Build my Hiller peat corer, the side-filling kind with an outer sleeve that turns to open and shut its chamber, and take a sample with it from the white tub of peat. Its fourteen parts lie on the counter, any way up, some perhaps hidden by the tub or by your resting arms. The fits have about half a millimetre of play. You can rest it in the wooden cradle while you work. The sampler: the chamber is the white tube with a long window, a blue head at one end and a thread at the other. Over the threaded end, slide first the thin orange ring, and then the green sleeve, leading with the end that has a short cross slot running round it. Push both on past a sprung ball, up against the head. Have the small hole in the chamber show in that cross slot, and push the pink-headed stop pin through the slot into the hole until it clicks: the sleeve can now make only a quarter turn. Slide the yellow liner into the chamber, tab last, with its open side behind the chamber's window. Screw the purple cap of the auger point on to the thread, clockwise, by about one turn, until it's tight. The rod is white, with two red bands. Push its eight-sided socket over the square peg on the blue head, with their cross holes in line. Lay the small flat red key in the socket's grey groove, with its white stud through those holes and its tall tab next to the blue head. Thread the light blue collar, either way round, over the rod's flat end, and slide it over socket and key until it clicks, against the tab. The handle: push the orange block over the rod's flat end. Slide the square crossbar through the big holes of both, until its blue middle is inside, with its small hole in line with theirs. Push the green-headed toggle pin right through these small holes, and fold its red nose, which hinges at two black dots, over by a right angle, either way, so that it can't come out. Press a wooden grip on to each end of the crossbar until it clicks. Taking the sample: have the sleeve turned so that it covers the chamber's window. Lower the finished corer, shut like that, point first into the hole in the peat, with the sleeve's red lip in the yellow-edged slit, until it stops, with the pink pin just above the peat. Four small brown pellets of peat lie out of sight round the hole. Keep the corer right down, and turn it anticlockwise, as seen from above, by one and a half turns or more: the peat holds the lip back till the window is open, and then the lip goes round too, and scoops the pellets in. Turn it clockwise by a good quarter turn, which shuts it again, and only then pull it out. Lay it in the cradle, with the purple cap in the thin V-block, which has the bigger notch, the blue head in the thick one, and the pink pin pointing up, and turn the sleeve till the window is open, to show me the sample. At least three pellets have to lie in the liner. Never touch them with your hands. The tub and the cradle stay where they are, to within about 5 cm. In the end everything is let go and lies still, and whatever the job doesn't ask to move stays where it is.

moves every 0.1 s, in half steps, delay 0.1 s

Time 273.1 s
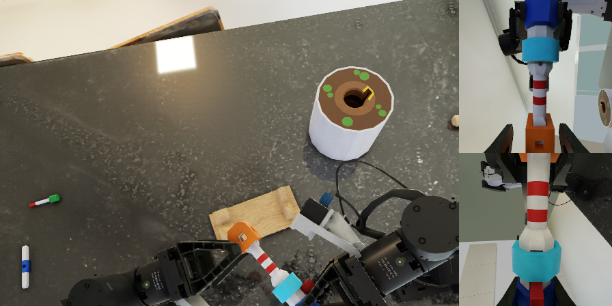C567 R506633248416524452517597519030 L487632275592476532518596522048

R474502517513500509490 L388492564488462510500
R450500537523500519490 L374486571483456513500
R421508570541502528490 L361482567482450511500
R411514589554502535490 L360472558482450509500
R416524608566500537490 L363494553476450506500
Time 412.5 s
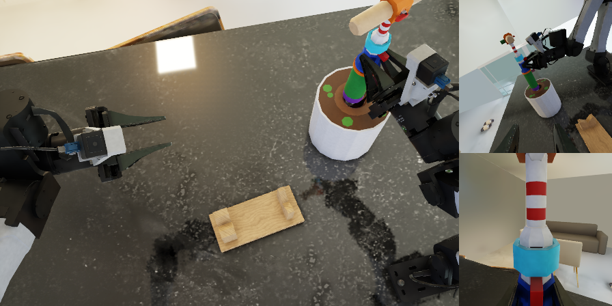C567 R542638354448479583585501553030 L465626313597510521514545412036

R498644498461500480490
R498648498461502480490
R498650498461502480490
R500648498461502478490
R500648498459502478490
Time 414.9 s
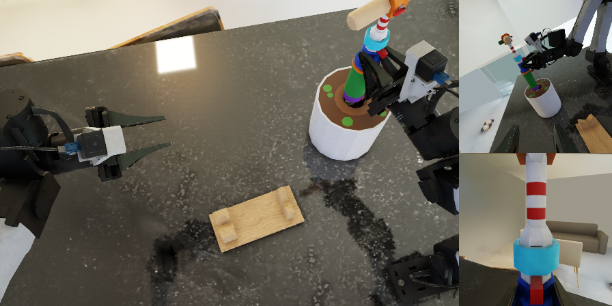C567 R541637355448479583585501553030 L465626313597510521514545412036

R499498496
R499498496
R499498496
hold
hold
hold
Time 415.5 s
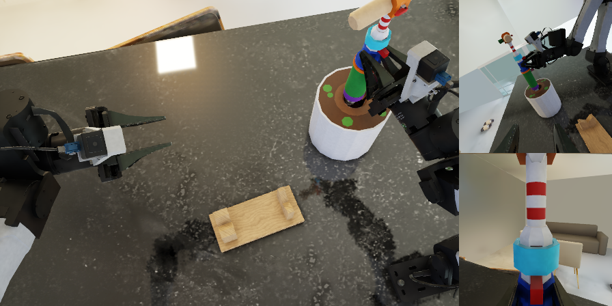C567 R541636355448479583585501553030 L465626313597510521514545412036

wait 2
R500506498496500497508
R498508498494502497500
R499508496494502497500
R499504496494502499500
hold
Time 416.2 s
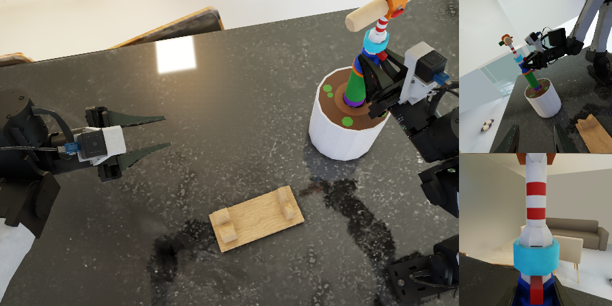C567 R541638354448483583585502553030 L465626313597510521514545412036

hold
hold
hold
R500504500
R500508500502502500500
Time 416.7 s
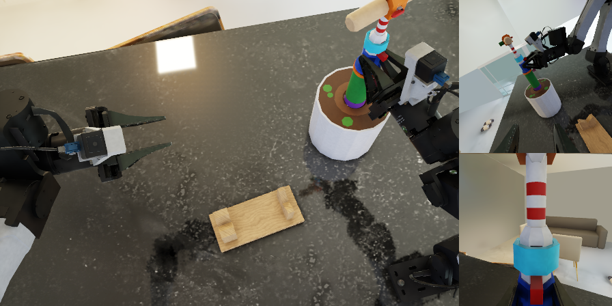C567 R541638354448484584585502553030 L465626313597510521514545412036

R502512500
R502520500
R501538504494504497500
R501546504494504497500
R501552504493504495500
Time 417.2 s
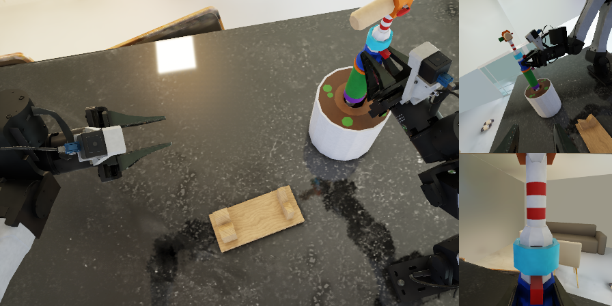C567 R541635354449477583585501552030 L465626313597510521514545412036

R504562503489502494500
R502570502487502493500
R502570500489502494500
R502568500489502494500
R502568500487500493500
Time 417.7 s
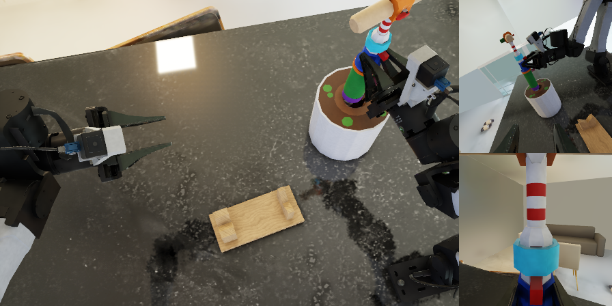C567 R541637354450476583586502551030 L465626313597510521514545412036

R502562498487500493500
R500560498487500491500
R500558500487500491500
R500558500487500491500
R500560500485500491500
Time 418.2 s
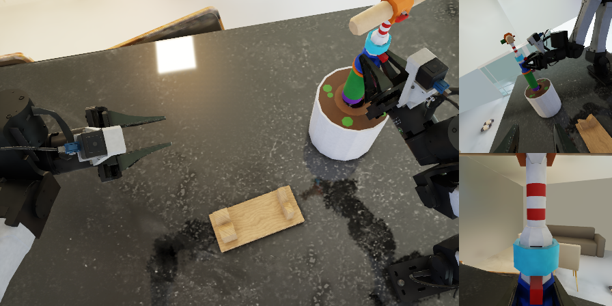C567 R541637354450475583586501551030 L465626313597510521514545412036

R500560500485500491500
R500558500485500491500
R500556502485500491500
R499554504485500493500
R500500500500500500500
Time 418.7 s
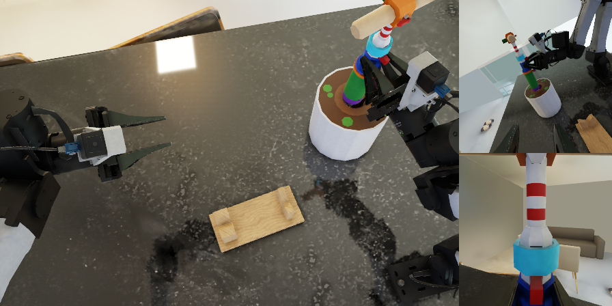C567 R542638353451474583586501551030 L465626313597510521514545412036

R500500500
R500506502
R500506502
R497498506491498496500
R496490511485498493500
R497486507487498493500
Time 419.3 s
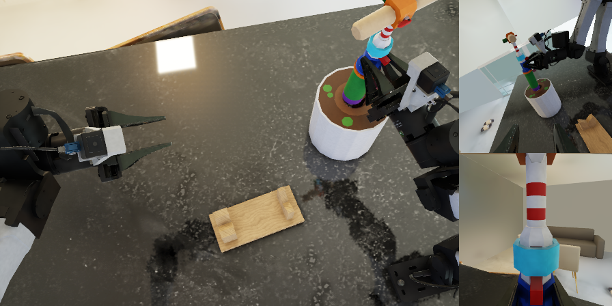C567 R542638353450476584586501551030 L465626313597510521514545412036

R497486504494496497500
R498490500
R498492502
R498490502
R498490502
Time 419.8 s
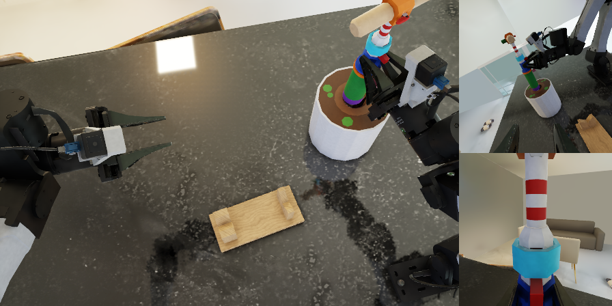C567 R542638354450482584586501551030 L465626313597510521514545412036

R498490502
R498490502
R500492500
R500492500
R500492500
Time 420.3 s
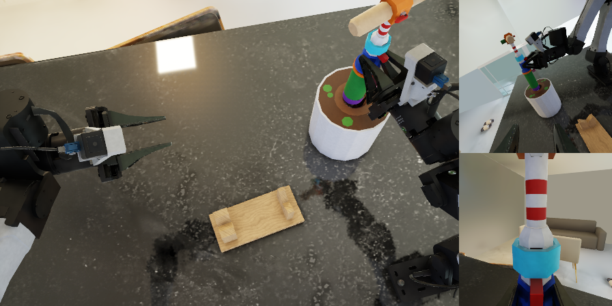C567 R541638354449483584585501552030 L465626313597510521514545412036

R500492500
R500492500
R500492500
R500492500
R500492500
R500492500
R500492500
R500494500
R500494500
R500494500
R500494500
R500494500
R500494500
R500494500
R500494500
R500494500
R500494500
R500494500
R500488500
R500480500
R503478496
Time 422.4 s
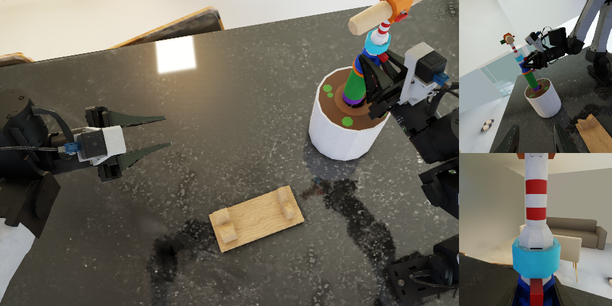C567 R541638355448484584585502553030 L465626313597510521514545412036

R504478491
R507478485
R507478483
R507476485508502502500
R507476487508502500500
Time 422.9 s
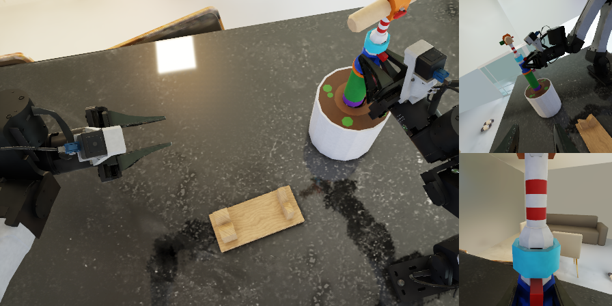C567 R541639354448486584585503553030 L465626313597510521514545412036

R507476487508502500500
R506476489510500500500
R506476491510502500500
R504478491510500500500
R505480493508502500500
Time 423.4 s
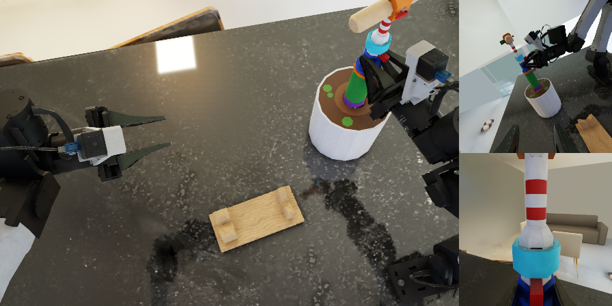C567 R542637353448486584585503553030 L465626313597510521514545412036

R503486494506500499500
R502494498
hold
hold
hold
